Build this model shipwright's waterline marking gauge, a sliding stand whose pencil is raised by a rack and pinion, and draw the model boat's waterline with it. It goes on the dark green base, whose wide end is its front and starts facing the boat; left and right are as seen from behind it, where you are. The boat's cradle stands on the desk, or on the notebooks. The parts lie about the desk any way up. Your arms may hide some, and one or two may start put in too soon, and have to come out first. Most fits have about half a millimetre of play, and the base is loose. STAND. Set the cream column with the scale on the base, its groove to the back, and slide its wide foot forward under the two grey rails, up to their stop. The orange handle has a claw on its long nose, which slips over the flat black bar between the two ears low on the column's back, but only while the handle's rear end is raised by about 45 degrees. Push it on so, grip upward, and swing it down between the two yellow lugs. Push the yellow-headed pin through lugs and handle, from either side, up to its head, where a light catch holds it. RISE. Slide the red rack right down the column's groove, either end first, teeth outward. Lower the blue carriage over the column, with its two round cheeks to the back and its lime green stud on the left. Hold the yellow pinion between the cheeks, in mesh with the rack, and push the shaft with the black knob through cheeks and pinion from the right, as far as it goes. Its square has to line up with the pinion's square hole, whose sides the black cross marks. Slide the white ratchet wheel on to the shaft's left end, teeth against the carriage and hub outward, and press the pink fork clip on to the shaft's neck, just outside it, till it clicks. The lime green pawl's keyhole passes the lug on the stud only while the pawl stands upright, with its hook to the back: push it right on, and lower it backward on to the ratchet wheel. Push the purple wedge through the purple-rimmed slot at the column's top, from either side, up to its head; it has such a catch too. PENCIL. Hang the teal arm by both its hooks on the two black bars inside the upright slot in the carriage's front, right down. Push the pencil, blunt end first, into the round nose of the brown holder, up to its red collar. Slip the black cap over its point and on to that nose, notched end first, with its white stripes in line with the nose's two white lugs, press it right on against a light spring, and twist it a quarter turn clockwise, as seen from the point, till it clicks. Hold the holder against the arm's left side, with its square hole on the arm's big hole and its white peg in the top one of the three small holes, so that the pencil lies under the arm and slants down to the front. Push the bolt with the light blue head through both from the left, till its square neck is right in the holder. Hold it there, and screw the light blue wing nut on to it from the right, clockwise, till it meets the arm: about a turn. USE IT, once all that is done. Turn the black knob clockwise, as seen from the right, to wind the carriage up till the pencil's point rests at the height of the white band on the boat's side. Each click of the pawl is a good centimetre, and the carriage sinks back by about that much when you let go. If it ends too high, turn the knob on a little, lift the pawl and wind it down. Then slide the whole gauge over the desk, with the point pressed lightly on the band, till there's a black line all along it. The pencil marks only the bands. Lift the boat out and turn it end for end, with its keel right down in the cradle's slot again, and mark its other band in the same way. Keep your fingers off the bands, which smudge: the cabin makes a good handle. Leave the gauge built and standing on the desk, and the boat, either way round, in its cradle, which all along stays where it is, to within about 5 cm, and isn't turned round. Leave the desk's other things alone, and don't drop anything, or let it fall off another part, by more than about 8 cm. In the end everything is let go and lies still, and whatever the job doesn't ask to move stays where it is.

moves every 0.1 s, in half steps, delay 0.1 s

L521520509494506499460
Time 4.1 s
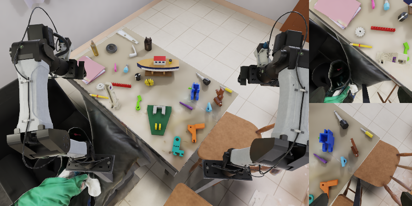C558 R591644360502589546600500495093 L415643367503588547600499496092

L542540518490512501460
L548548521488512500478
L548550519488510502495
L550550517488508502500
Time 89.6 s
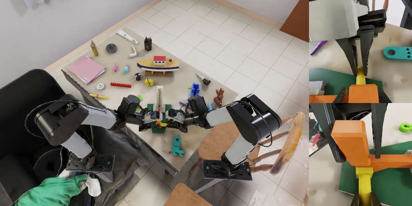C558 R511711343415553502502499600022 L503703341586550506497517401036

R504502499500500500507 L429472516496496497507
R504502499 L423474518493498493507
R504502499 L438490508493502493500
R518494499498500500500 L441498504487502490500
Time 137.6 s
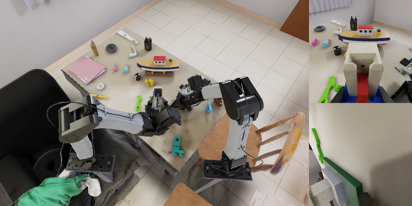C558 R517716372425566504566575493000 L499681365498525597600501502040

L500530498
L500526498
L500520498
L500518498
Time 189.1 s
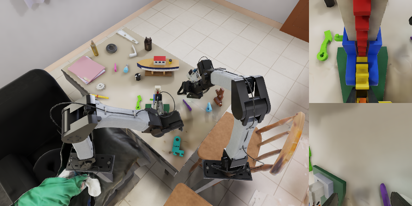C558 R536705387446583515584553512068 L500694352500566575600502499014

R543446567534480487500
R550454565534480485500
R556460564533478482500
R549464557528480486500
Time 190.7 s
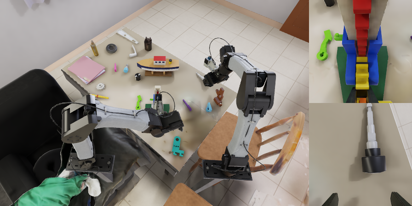C558 R574704405484595525588502548068 L500694351500567575600502498014

R499486536514492504500
R497486538515494506500
R496486540515494506500
R497486538515496508500
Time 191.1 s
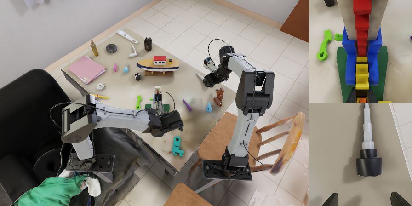C558 R575707406485596525587500550068 L500694351500567575600502498014

R495484534513496508500
R494478531513496508500
R494474529513496508500
R492474531513496510500
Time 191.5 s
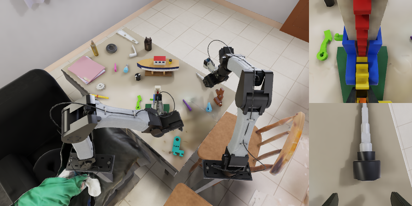C558 R575708407486596525586499551068 L500694351500567575600502498014

R492474531513498510500
R492472531513498510500
R490474525513498510500
R490482517509498509500
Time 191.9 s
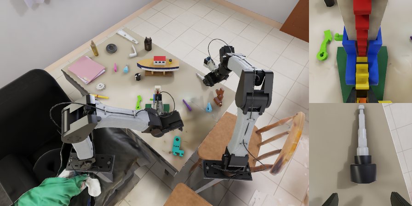C558 R575706410485594529586498551068 L500694351500567575600502498014

R491488507503498506500
R495490503
R498494502
hold
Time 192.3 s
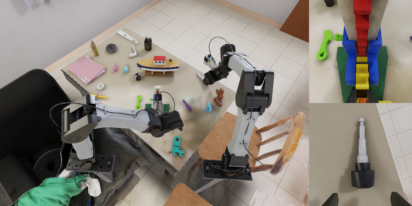C558 R574705411481593531586500552068 L500694351500567575600502498014

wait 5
R495516503
R491528509
R489532509
R488542502
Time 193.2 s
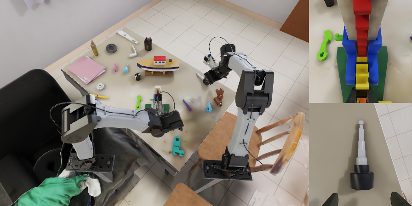C558 R574706412481593532586499552068 L500694351500567575600502498014

R488544502
R490544501
R488540496494500501500
R487538494494500501500
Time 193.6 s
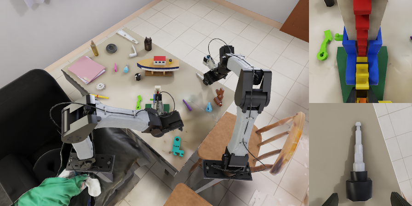C558 R574709414481593532586499552068 L500694351500567575600502498014

R486536496
R484538496
R484540496494500501500
R483538494494500501500
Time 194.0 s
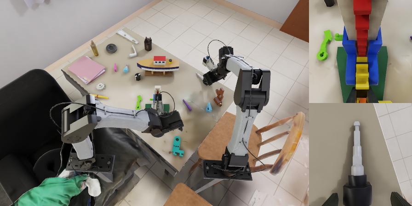C558 R574711415481593532586499552068 L500694351500567575600502498014

R483532492
R483526492
R483524492
R483524490
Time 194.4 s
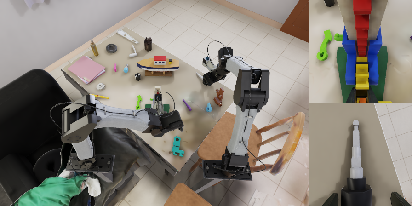C558 R574712415481593532586499552068 L500694351500567575600502498014

R483524490
R483524492
R487522490
R493518491
R499508496
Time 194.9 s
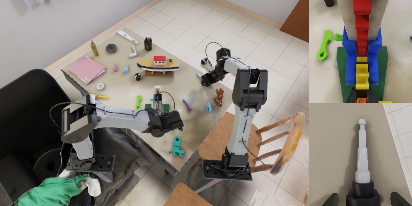C558 R572715414481593530586501552068 L500694351500567575600502498014

hold
hold
R500500500500500500460
R500498500500500500460
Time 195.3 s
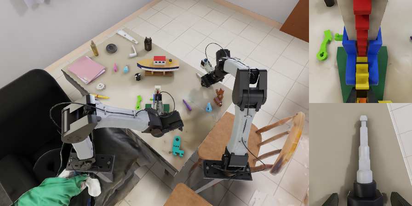C558 R572715414481593530586501551046 L500694351500567575600502498014

R500498500500500500460
R500498500500500498464
R500500500500500498465
R500498500500500500465
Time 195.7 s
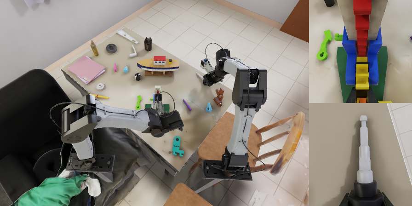C558 R572715414481593530586501551036 L500694351500567575600502498014

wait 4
R498474498
R495448495500502500490
R476438485500508498490
R456432480505512497490
R440440467508518497490
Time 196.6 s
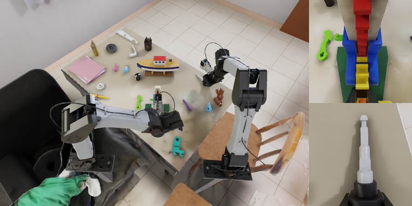C558 R569713410482595525587503550036 L500694351500567575600502498014

R437448457510524497490
R447460456510526497490
R457468458510528497490
R467474461510528499490
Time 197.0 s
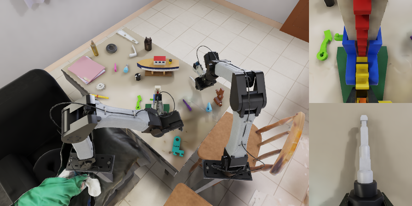C558 R557712401486595528590501543036 L500694351500567575600502498014

R474474466510526499490
R485472480510522499490
R491478491512518500490
R496482499512514500490
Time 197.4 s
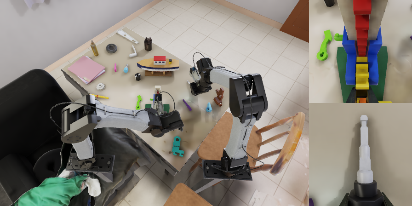C558 R553714395489595529594501534036 L500694351500567575600502498014

R498486498510510499490
R498484500510508499490
R500488500508504499490
R502492500506504499490
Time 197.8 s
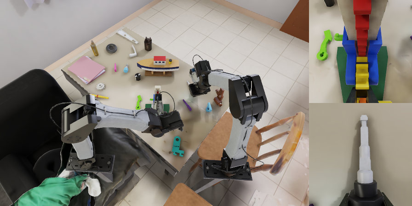C558 R552715395490594532595500530036 L500694351500567575600502498014

R502498498
R502496498
R505500497
R505504497
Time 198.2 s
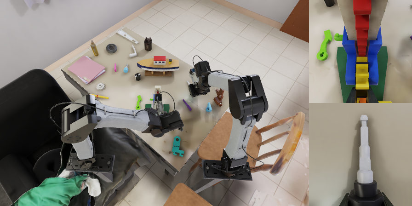C558 R552715395489594533596500530036 L500694351500567575600502498014

R505504495
R505504493
R505504493
R505504493
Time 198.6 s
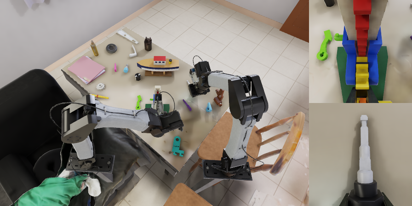C558 R552715396489593534596500530036 L500694351500567575600502498014

R505504493
R505504493
R505504493
R505504493
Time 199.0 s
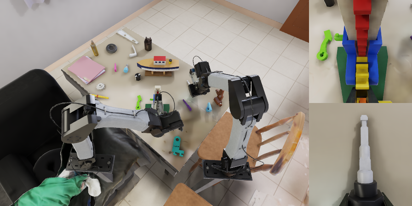C558 R551715396489593535596500529036 L500694351500567575600502498014

R505504493
R505504495
R505504495
R503502496
R503502496
hold
R502502498500500500514
R502502500500500500514
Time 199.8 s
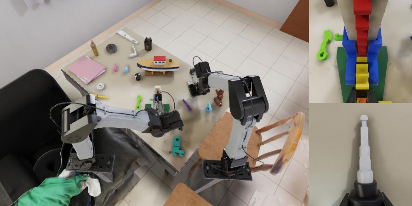C558 R552715395490593535596499529036 L500694351500567575600502498014

R502502498500500500512
R495494509
R495494509
R495494507
R495494507
R495494507
R498474500
R499452492
R502440488509500505500
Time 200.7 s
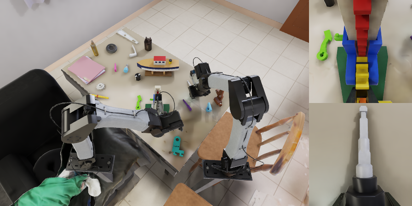C558 R553716391492595531596499529048 L500694351500567575600502498014

R502428500521500509500
R501432504533500513506
R499446504541500514506
R503458492542498516500
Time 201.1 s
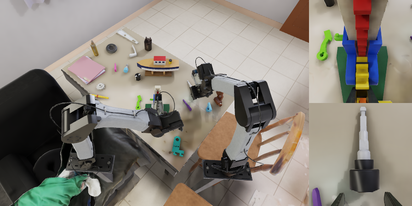C558 R553710390489589543596498529054 L500694351500567575600502498014

R506464485542498516500
R509462481542498516500
R507462479540498516500
R504466486529496512500
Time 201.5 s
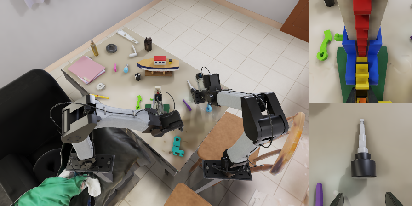C558 R555707386483576563596498528054 L500694351500567575600502498014

R503470490525496511500
R501470496529496510500
R497476504525496510500
R494484511515496506500
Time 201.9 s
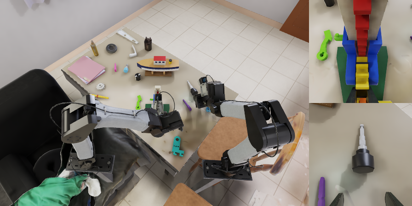C558 R555707383479567571596499529054 L500694351500567575600502498014

R493486519512496504500
R493494519508498503500
R494502517506498503500
R494500515
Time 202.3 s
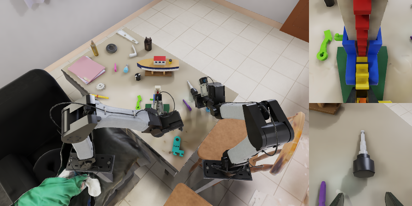C558 R555706386478564574596499529054 L500694351500567575600502498014

R494496511
R495492509
R497490510
R497490510
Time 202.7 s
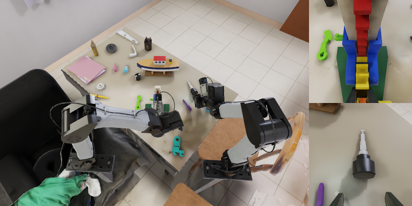C558 R555707386478564574596499529054 L500694351500567575600502498014

R495490509
R497492508
R497492508
R497492506
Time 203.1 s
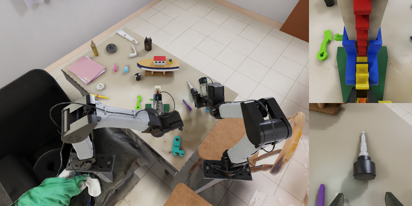C558 R554707386477563574596499530054 L500694351500567575600502498014

R499492506
R501492506
R501494506
R501494506
R501494506
R499494506
R499494504
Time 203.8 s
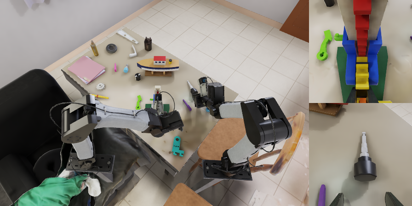C558 R554706387477563574595500530054 L500694351500567575600502498014

hold
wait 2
R498510514
R494518525500502500500
R495520523
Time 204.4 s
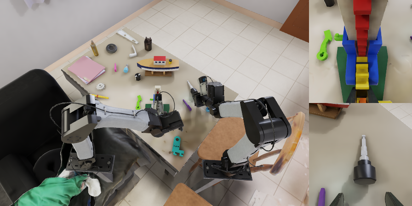C558 R553707389477562575595500530054 L500694351500567575600502498014

R496522518
R496516518
R496518518
R496514512
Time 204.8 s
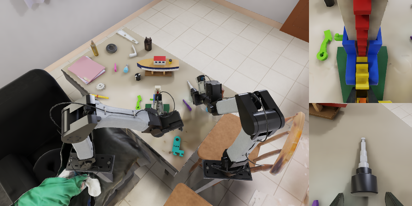C558 R553710393477562575595500530054 L500694351500567575600502498014

R497514510
R495512509
R494514511
R495516509
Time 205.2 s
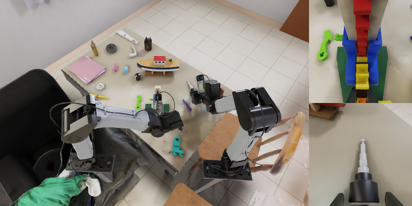C558 R552711395477562575595500530054 L500694351500567575600502498014

R495514507
R495510503
R498508500
R498506500
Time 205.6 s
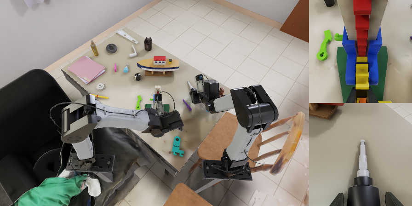C558 R552712396477562575595500530054 L500694351500567575600502498014

R498506498
R498506498
R498506498
R498504498
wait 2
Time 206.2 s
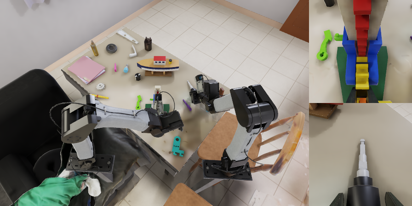C558 R552713396477563575596500529054 L500694351500567575600502498014

R498502498500502500460
R498502500500502500460
R498502498498500500465
R498502498498500500465
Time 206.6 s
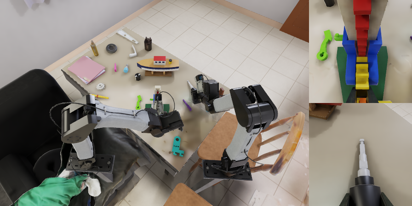C558 R552713396478562575596500528036 L500694351500567575600502498014

R498502498498500500465
hold
hold
hold
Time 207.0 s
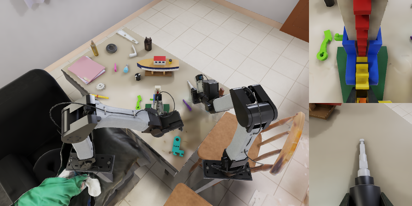C558 R552713396478563575596500528036 L500694351500567575600502498014

hold
R498476498
R498450498498498500490
R494438497498490498490
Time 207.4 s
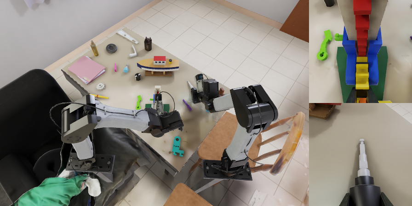C558 R552712395479566572596500528036 L500694351500567575600502498014

R489430505503482496490
R478430513506468497490
R468430516510458497490
R460434511510450499490
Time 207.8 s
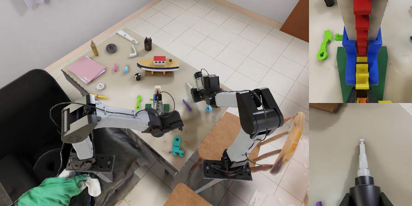C558 R550708394474572564592500538036 L500694351500567575600502498014

R463434507510448499490
R465430503512446504490
R465424503515444506490
R466418499517444508490
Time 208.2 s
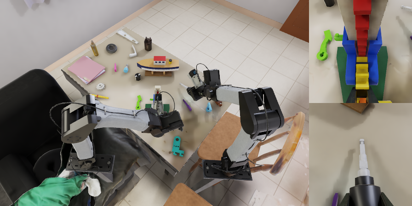C558 R544704392459575552580502559036 L500694351500567575600502498014

R464414495519444511490
R465410491520444513490
R467408489522444515490
R473422478518446517490
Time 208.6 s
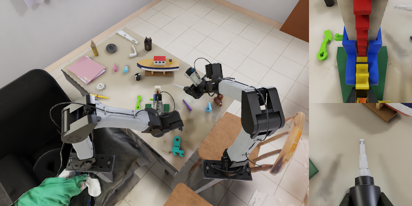C558 R539698388445574539563506578036 L500694351500567575600502498014

R478438471514448518490
R486468454503450519490
R491492446497454520490
R494508439491456523490
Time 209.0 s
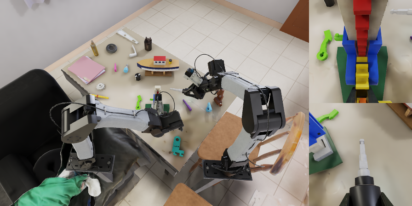C558 R537695379434572520543514589036 L500694351500567575600502498014

R495518433487460524490
R495508435488464531490
R494498439489466535490
R494488441490472541490
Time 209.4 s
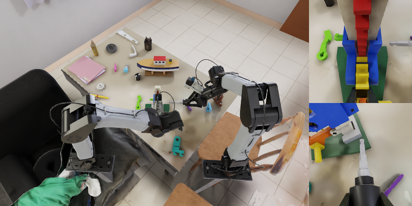C558 R538700365427568495525534591036 L500694351500567575600502498014

R492480453494478544490
R493476475501486538490
R486474484503492537490
R482474487503496535490
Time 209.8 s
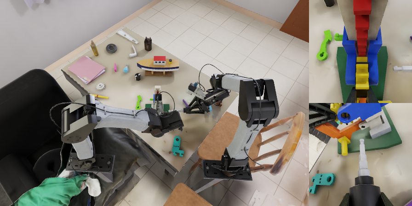C558 R537700357419556481511545589036 L500694351500567575600502498014

R481474489500498530490
R481480493501500524490
R480486497501502518490
R478488501502502516490
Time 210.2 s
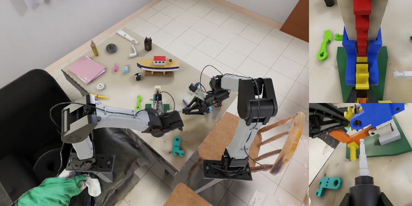C558 R535697356415549479506547588036 L500694351500567575600502498014

R474488496500502514490
R475490494498504514490
R477490493494504513490
R485488490494504511490
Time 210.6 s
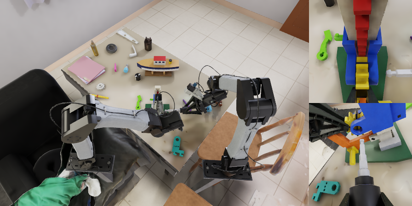C558 R532698356415548479504546589036 L500694351500567575600502498014

R489486492496504512490
R493488495499504510490
R495488495499504510490
R495488495499502510490
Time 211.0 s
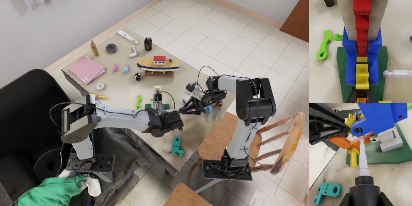C558 R531698356414547479504547588036 L500694351500567575600502498014

R495488493501502510490
R494488497501502508490
R496490497501502506490
R498490502
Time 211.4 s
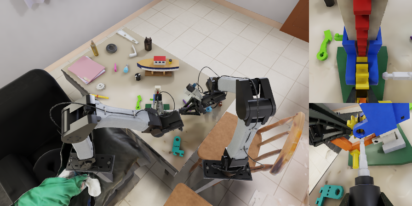C558 R531697355413544479504548587036 L500694351500567575600502498014

R500492500
R500494500
hold
hold
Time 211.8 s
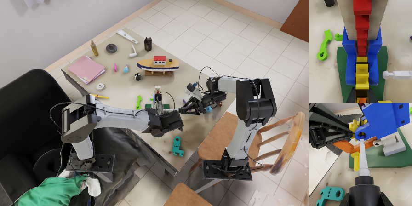C558 R530696355412543480503547588036 L500694351500567575600502498014

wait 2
L497498504498500498490
L497496508497502495490
L497496506497502495490
L494500503
